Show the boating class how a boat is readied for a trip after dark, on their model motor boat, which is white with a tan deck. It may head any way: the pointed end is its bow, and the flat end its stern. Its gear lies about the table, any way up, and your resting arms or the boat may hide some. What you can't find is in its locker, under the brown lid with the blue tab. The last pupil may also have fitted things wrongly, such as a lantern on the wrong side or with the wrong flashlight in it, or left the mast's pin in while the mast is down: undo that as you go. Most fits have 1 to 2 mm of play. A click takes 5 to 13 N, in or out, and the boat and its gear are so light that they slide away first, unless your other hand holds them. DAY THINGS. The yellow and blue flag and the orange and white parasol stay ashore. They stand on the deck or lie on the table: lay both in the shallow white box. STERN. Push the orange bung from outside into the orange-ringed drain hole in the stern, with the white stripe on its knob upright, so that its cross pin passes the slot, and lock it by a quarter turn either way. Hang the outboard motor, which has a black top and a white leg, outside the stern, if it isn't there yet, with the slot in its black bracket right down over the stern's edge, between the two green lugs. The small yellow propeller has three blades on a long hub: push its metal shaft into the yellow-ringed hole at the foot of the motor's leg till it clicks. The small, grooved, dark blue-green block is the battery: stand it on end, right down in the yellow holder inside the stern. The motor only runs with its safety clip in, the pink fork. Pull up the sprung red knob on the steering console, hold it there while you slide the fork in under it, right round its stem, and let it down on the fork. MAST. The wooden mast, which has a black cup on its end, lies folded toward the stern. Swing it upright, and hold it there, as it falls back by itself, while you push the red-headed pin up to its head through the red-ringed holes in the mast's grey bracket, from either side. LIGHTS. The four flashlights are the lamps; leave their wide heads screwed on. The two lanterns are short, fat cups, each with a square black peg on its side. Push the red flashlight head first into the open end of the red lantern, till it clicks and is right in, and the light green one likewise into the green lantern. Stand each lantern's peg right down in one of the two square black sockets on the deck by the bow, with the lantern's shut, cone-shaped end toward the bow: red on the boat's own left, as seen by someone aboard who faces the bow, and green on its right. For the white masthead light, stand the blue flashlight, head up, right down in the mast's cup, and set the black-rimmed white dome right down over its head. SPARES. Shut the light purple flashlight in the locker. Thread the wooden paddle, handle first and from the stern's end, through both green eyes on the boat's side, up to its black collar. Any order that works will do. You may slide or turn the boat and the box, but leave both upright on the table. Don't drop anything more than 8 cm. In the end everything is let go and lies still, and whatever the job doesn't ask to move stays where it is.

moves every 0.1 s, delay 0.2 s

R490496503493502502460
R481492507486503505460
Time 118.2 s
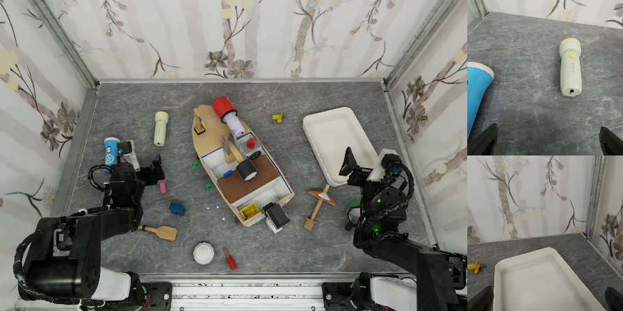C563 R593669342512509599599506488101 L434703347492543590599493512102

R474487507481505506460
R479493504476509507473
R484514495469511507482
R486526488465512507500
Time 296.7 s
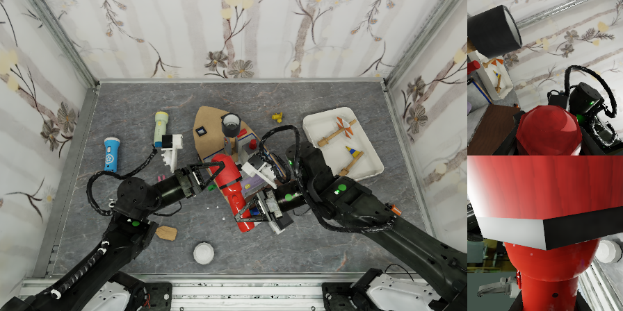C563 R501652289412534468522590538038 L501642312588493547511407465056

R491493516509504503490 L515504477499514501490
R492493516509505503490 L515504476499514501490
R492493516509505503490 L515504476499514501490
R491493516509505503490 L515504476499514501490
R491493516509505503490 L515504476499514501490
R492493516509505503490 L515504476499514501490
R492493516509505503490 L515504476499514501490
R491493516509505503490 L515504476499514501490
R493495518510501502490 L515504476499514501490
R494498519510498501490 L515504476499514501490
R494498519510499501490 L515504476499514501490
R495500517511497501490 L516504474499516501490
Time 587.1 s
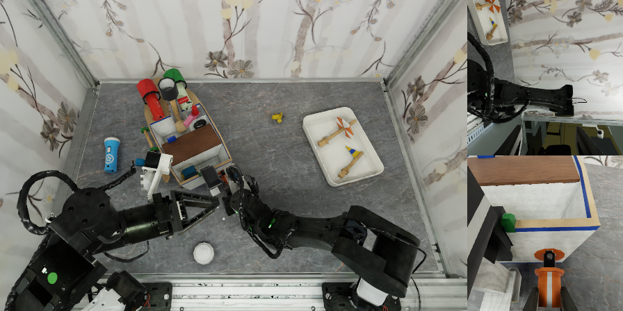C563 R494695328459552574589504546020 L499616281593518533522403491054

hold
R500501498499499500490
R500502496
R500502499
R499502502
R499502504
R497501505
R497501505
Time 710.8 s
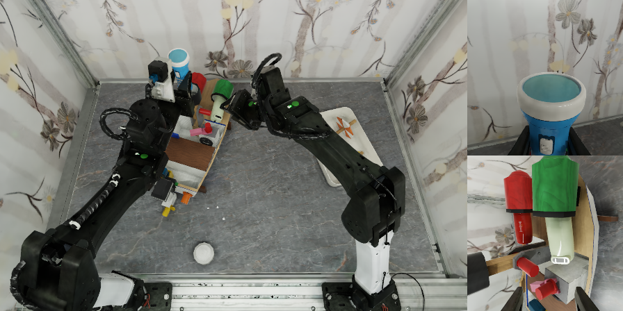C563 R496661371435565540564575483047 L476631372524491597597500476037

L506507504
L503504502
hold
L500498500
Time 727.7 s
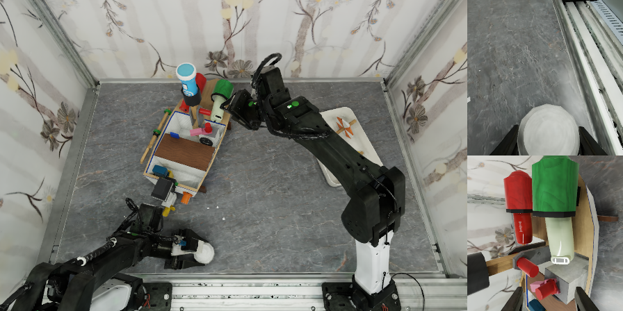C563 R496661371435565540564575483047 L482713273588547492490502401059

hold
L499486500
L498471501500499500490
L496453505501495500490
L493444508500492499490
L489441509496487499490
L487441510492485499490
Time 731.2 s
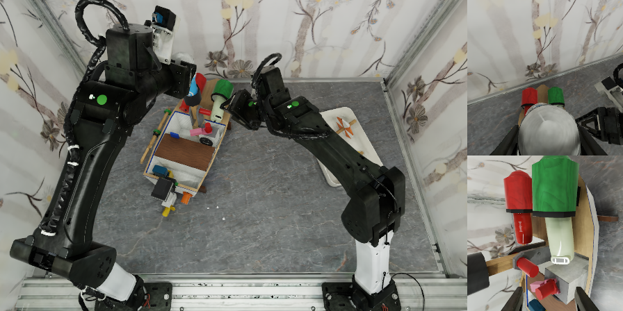C563 R496661371435565540564575483047 L477620364529547583594502466059

L499493511506495497490
L499494508506496497490
L500495508506497497490
L501488507508497497490
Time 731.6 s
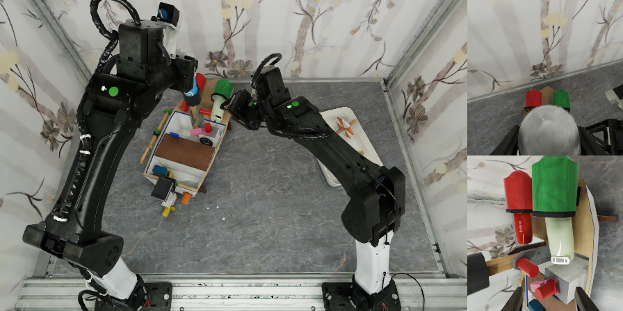C563 R496661371435565540564575483047 L477623368524549584596503471059

L500488505508498497490
L500491504507498497490
L499491502506498497490
L499491502505498498490
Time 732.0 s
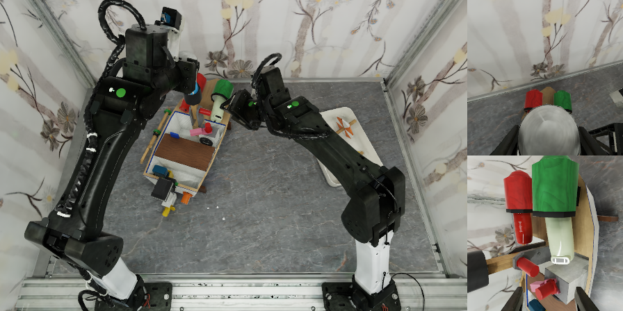C563 R496661371435565540564575483047 L478625370523548585596502472059

L499490501505498498490
L499490501504498498490
L499490500504498498490
L499490500504498499490
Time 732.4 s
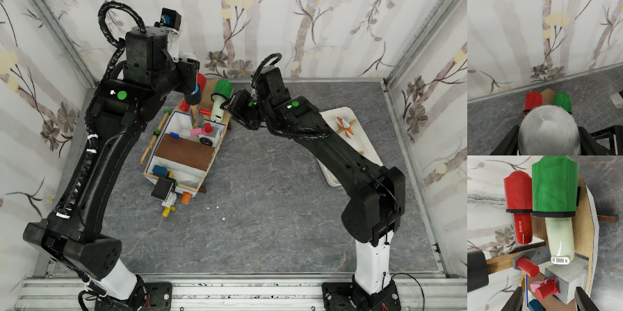C563 R496661371435565540564575483047 L478626371524546585596502472059

L499491500504499499490
L499491500503499499490
L499491501503499499490
L499491501503500499490
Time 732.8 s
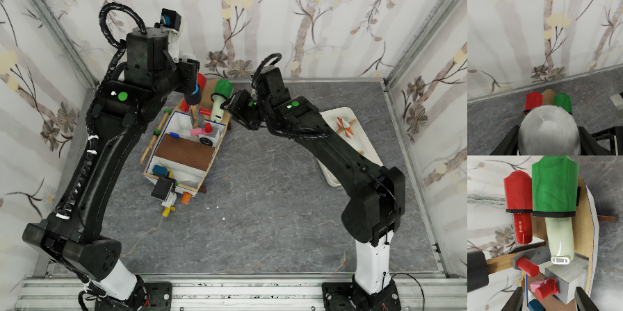C563 R496661371435565540564575483047 L478626371523546586596502474059

L500491501503500499490
L501491500503501499490
L501492500
L500493500
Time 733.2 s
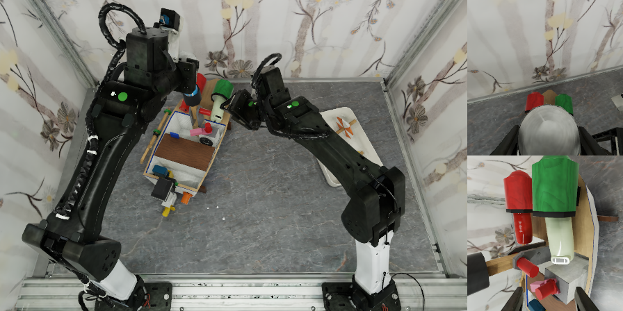C563 R496661371435565540564575483047 L478625371522545587597502474059

L501496500
L501497500
hold
hold
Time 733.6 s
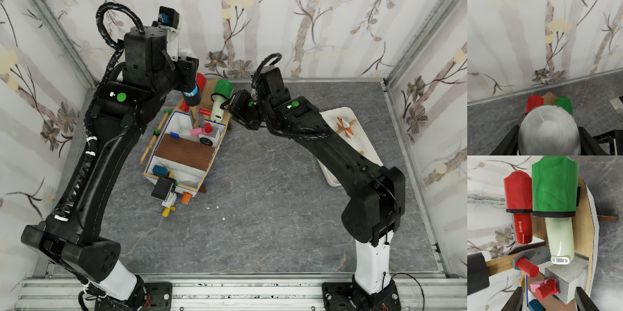C563 R496661371435565540564575483047 L478624371522543587597502474059

hold
L499499496507500498490
L499500493514500496490
L497501490519500494490
L498494493524500493490
L500491501520500494490
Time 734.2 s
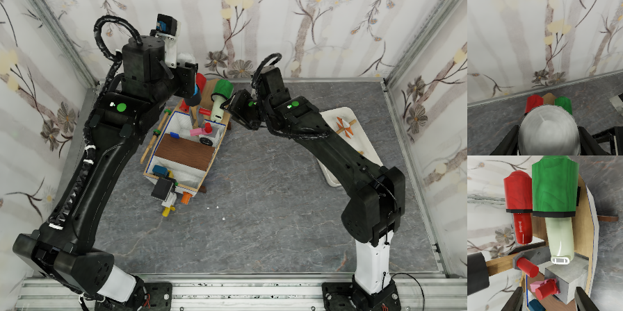C563 R496661371435565540564575483047 L477625369523538589597501474059

L502491505513500497490
L502494508508500498490
L501503506504500500490
L500511504
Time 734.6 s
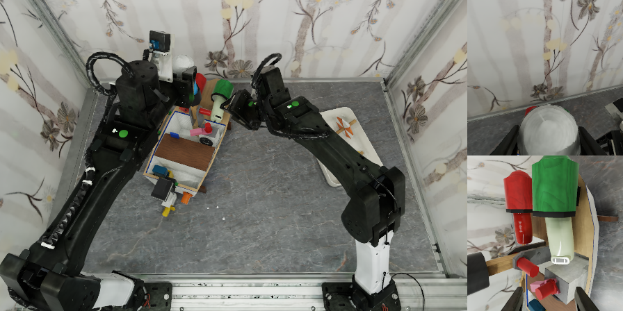C563 R496661371435565540564575483047 L477623367526521594596500474059

L500515503
L500514503
L500512503
L501512505
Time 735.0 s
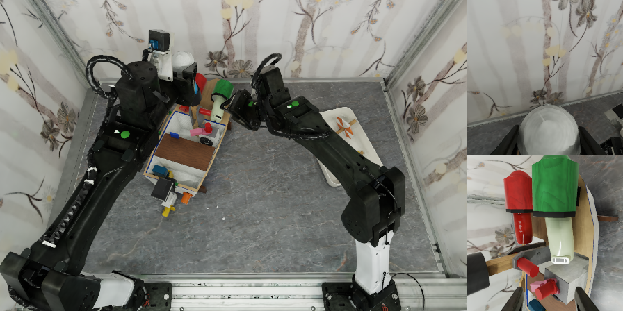C563 R496661371435565540564575483047 L478622368526518595596500474059

L501512506
L500513508497499502490
L499513510496499502490
L500514511494499503490
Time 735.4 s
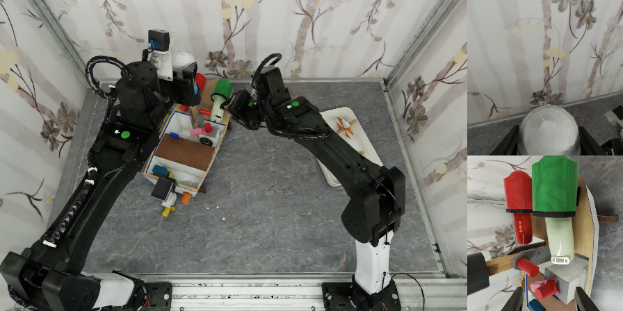C563 R496661371435565540564575483047 L478622369526517595596500474059

L501515511492499504490
L501520510488499505490
L501524508486499505490
L501528507483499506490
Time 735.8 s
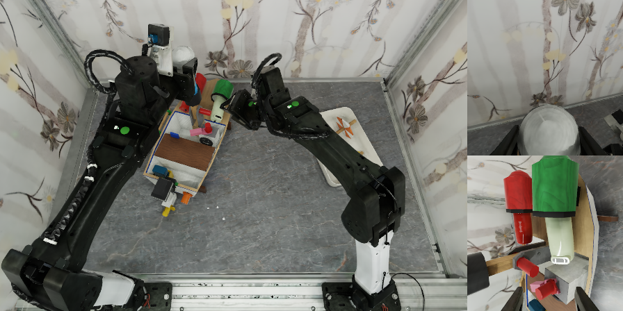C563 R496661371435565540564575483047 L478620370526517595596500474059

L500531506481500506490
L500533506481500506490
L500535504481500506490
L499537502484499505490
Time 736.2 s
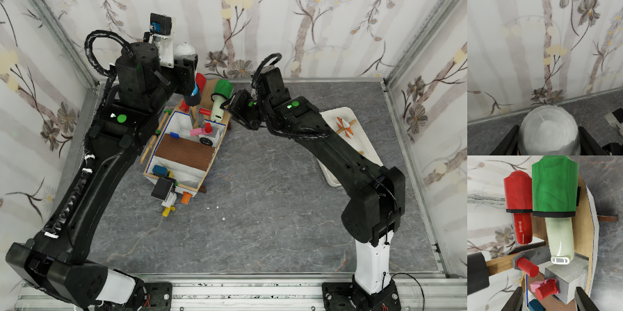C563 R496661371435565540564575483047 L478619371525525593597501474059

L499536501487499504490
L499533501490499503490
L500529502491500503490
L500527503492500503490
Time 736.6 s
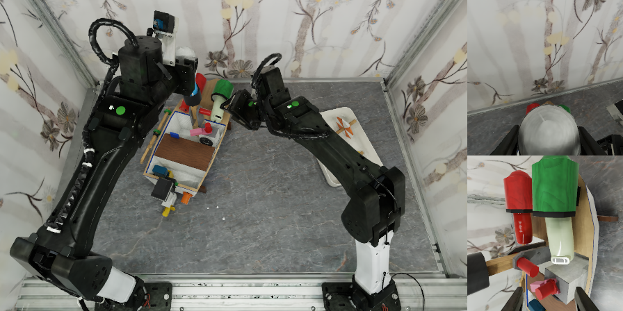C563 R496661371435565540564575483047 L478622370524534591597501474059

L500527503492500503490
L500525503493499502490
L500525504493499502490
L500523504494499502490
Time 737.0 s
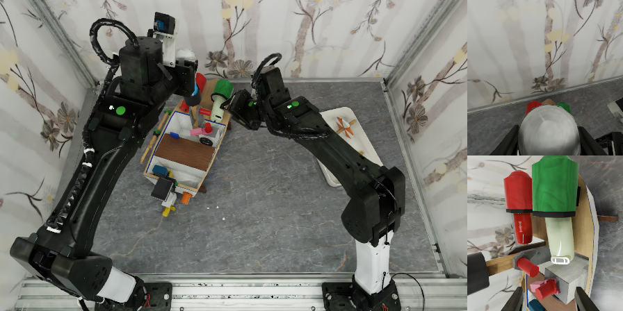C563 R496661371435565540564575483047 L478622370524535591597501474059

L500520503495500502490
L500513502496500501490
L500504500
L500498500
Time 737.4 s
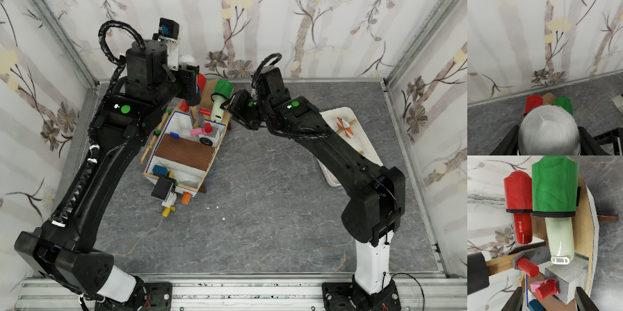C563 R496661371435565540564575483047 L478628370523540589597502474059

L499495500
L499494500
L500495500
L500494500
L499495500
L500495500
L500495500
L499495500
L499496500
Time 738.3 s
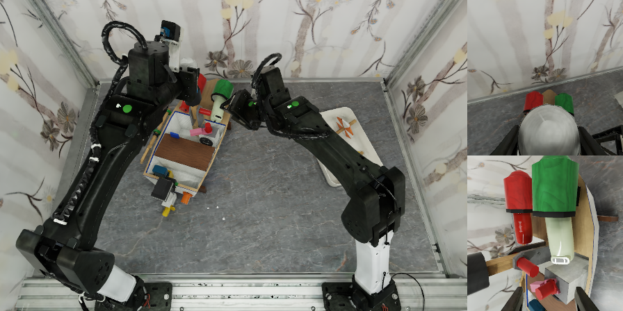C563 R496661371435565540564575483047 L478630370523542588597502474059

hold
hold
L499502500
L499506500
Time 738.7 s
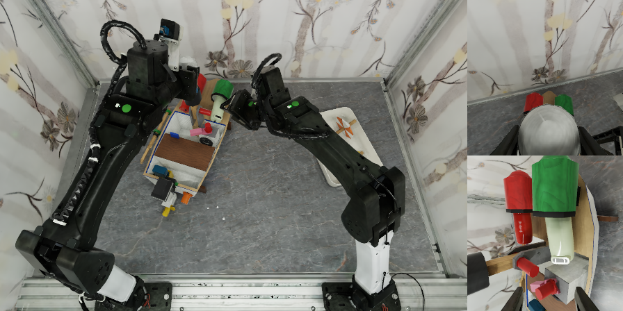C563 R496661371435565540564575483047 L478629370523541588597502474059

L499506500
L499509500
L500510499
L500508499
L499503498
L499502497
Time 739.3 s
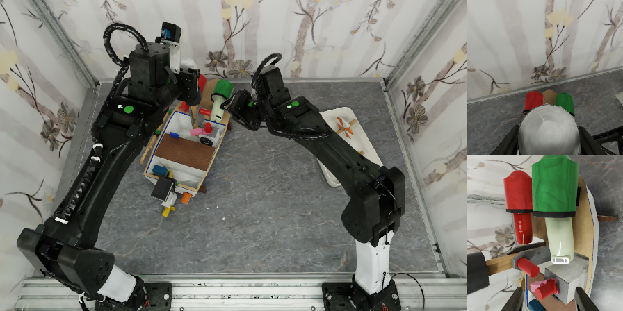C563 R496661371435565540564575483047 L478631371523542588597502474059

L499502497
L499502497
L499502497
L499502497
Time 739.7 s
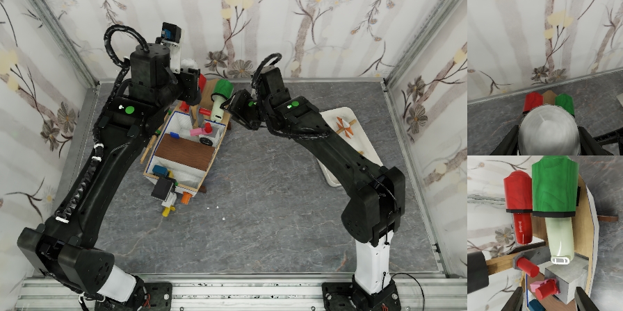C563 R496661371435565540564575483047 L478631371523541588597502474059

L499502498
hold
hold
hold
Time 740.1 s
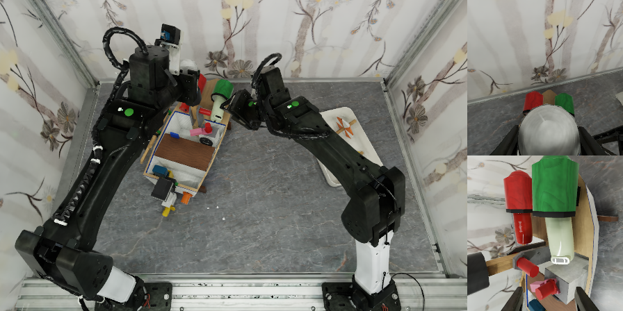C563 R496661371435565540564575483047 L478631370523541588597502474059

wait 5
L500500500
hold
L500500500500500500515
L500500500500500500515
L501500500500500500513
hold
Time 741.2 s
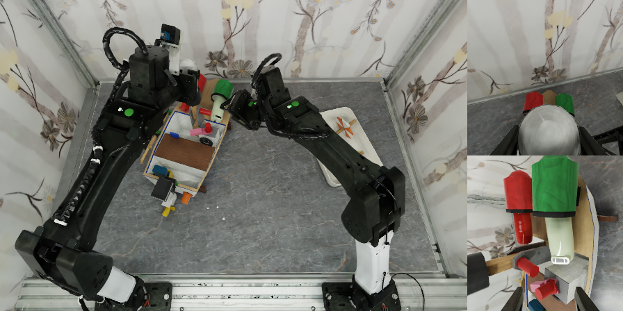C563 R496661371435565540564575483047 L478631370523541588597501474065

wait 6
R498510509506500498500 L499494489
R496520518513500495500 L497488478
R492528524515500494500 L493483468
R492531528515501493500 L491479465
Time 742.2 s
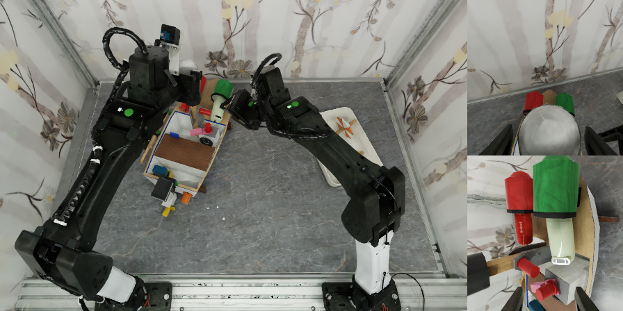C563 R496662372435564541564575485047 L477631370523541588597501474072

R491524523512501495500 L493483471
R493513514509500496500 L495491477
R495503508506500498500 L497499482
R497500505505500499500 L497503484497501501500
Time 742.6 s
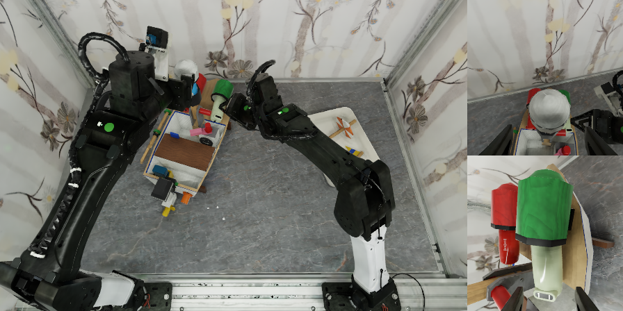C563 R495670378439563548568572492047 L474623360523538590597501474072

R497501504503500499500 L497501485
R497502502 L497498486
R497503502 L497497488
R497502501 L498497490
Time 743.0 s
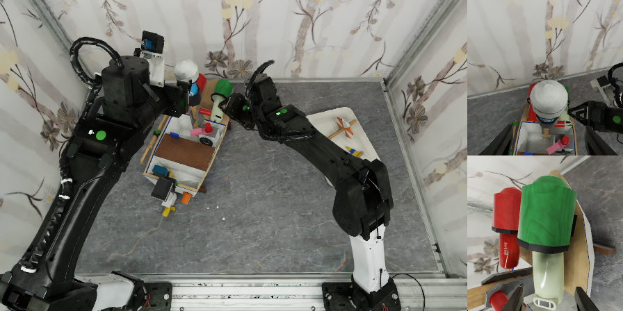C563 R494670379440562550569572494047 L473623356523540589597501474072

R498502501 L498499490
L498499490
L499499492
L500500495
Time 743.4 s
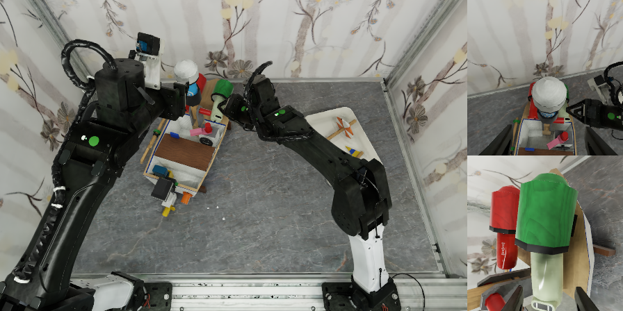C563 R494671379440562551570572495047 L472621353523539589597501474072

L501501497
L501502498
L501502498
L501501498
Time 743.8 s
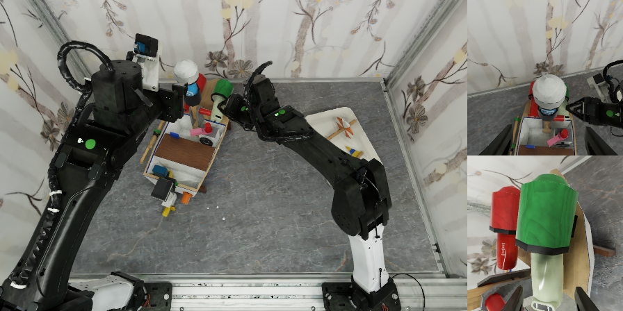C563 R494671380440562551570571495047 L472621352523540589597501474072

L501501499
hold
hold
hold
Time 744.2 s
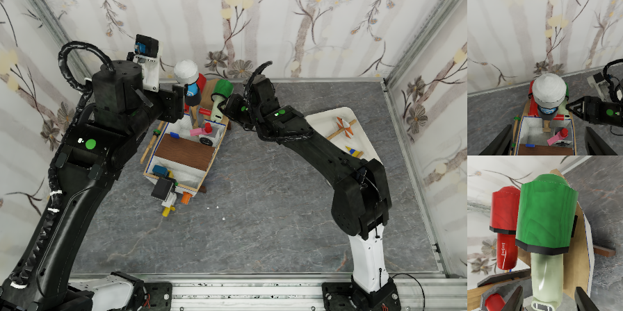C563 R494671380440562551570572495047 L472621351523540589597501474072

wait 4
R496504504
R493507507
R493508507
R493510505
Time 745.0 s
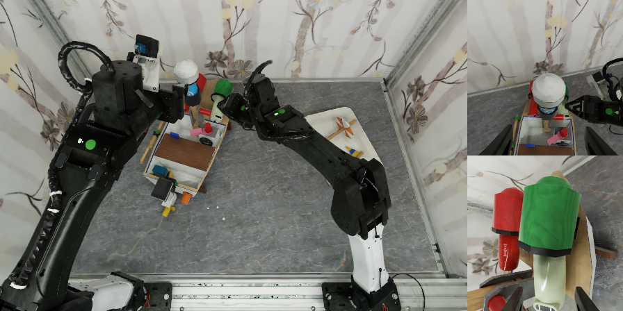C563 R493670381440561551569572496047 L472621351523540589597501474072

R493509504
R493507504
R494507503
R495508503
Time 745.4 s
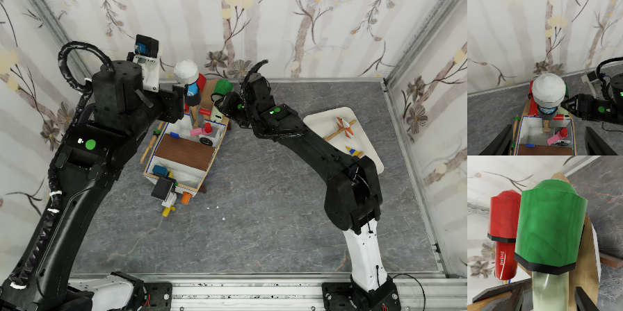C563 R491673383440561552569572496047 L472621351523540589597501474072

R495509503
R495509501
R497508499
R499506498
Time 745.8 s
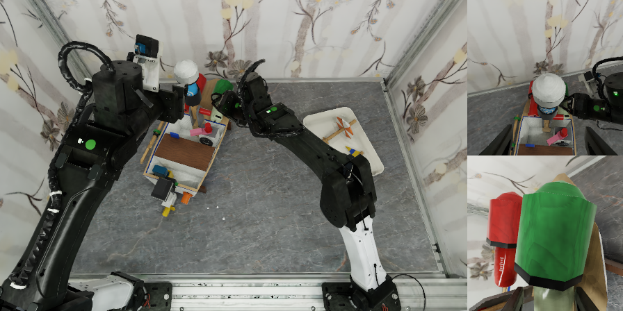C563 R489674385439560552569572497047 L472621351523540589597501474072

R500504498
R500504498
R500505498
R500505497
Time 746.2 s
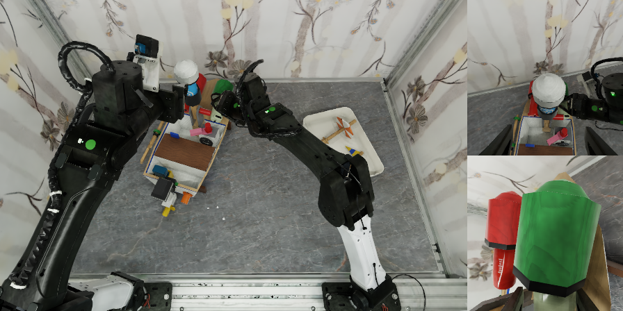C563 R488674385439560552569572497047 L472621351523540589597501474072

R500504498
R500502499
hold
R501501500500501500460
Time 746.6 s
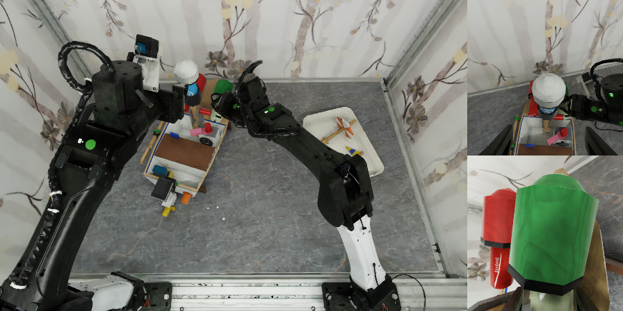C563 R488675385440562551570572496047 L472621351523540589597501474072

R500500500501501500460
R500500500501500500463
R500500500501500501463
R500500500501500501463
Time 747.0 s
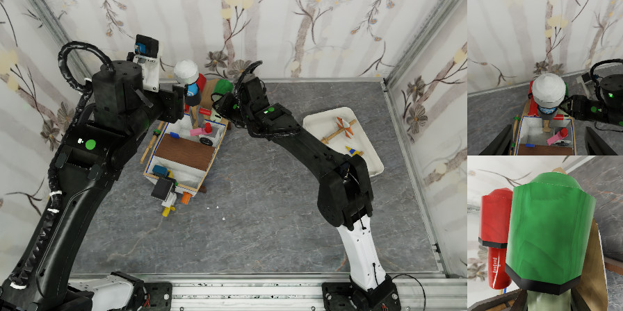C563 R488676385441562551570571495037 L472621351523540589597501474072

hold
hold
hold
hold
